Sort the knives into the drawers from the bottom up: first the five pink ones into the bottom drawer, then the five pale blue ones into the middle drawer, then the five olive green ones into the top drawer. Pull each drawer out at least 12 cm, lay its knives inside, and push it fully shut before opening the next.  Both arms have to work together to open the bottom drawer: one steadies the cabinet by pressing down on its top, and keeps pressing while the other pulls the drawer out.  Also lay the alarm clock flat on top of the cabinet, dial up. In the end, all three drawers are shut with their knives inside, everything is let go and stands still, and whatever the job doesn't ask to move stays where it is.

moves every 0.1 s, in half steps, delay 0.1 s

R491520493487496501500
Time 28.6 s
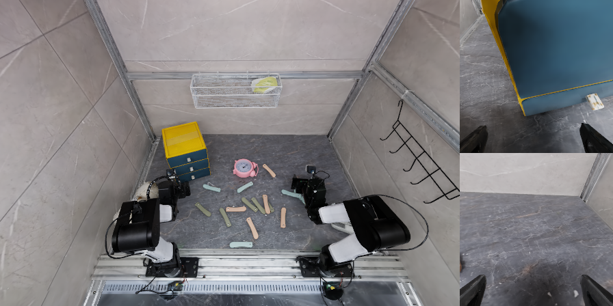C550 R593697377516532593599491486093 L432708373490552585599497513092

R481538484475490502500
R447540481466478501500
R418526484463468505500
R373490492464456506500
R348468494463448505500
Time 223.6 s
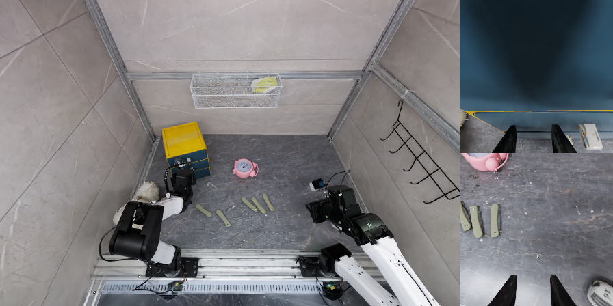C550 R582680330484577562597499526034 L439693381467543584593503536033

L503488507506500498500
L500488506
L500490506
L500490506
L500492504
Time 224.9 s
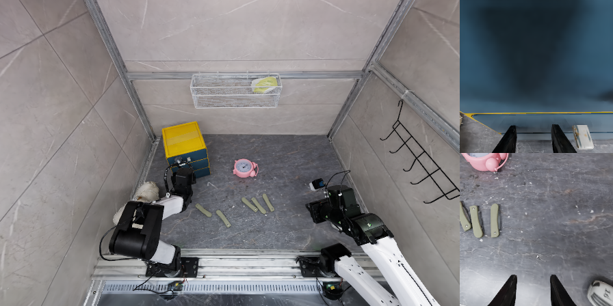C550 R582680330484577562597499526034 L439692382468542585594501535033

hold
L490508476494494500500
L482514451486488504500
L491514426476486504500
L504524401461488505500
L533498413454494504500
L554464432454500504500
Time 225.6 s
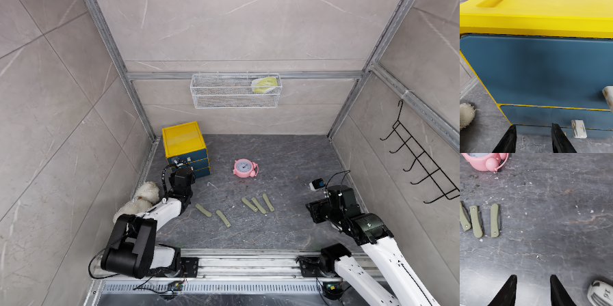C550 R582680330484577562597499526034 L440685377464542584592499540033

L561434460464502502507
L560434467473504503507
L539480464472504505506
L523512467473504509500
L504542468472502511500
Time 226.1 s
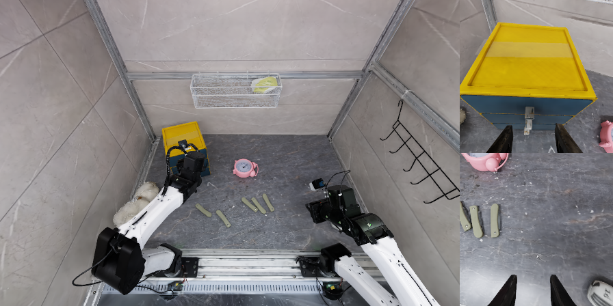C550 R582680330484577562597499526033 L455661378472544585593492535042

L496552469473500513500
L495552472475500513500
L496548474477500512500
L496544476479502511500
L497542477479502513500
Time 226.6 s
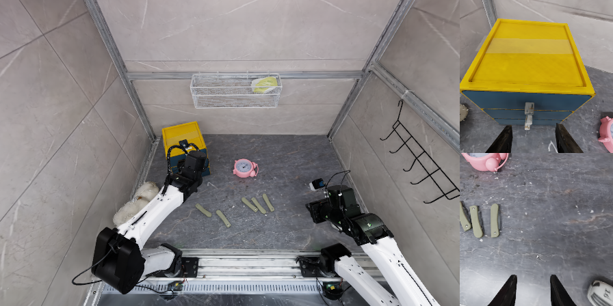C550 R582680330484577562597499526033 L455662376471546584593494536042

L496540480480502510500
L495534483484500509500
L494526485488500507500
L496516491493500505500
L498512494
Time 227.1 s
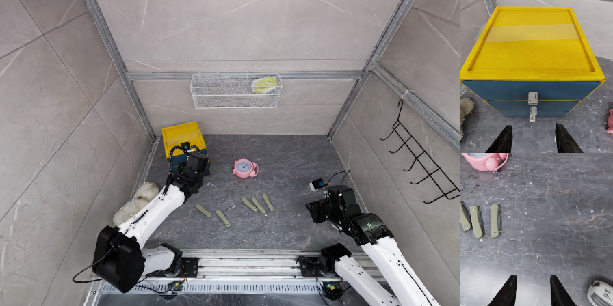C550 R582680330484577562597499526033 L455666374469551580593500536042

L498508496
L499508498
L499504498
hold
hold
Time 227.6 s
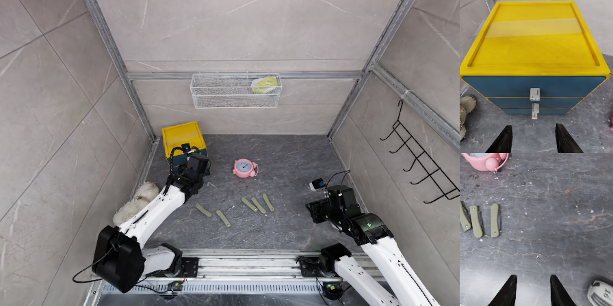C550 R582680330484577562597499526033 L454667374469552579593502536042

hold
L505496517506506498500
L510494535511510495500
L499512555509508496500
L486530566505506496500
L478538563501502497500
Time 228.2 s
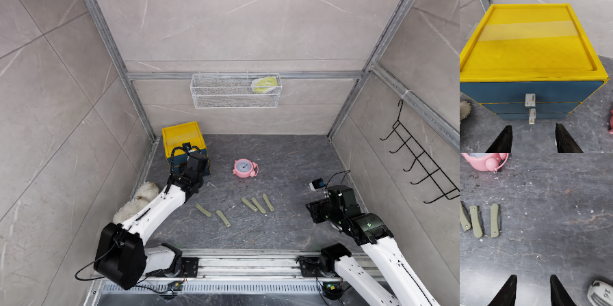C550 R582680330484577562597499526033 L454669378470550581594501534042

L482536555499504498500
L492518542
L496510532503504497500
L500500522503504497500
L502496516
